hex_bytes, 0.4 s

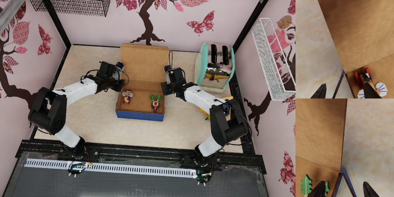R 123 812 550, -21 76 61, 95 0 32, 52. L -146 816 571, 31 77 55, 88 -1 -48, 52. Camera 915, 2 87 50, 100 -2 0

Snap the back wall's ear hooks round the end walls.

8018027FD7F18018128327F88067FF800800800821
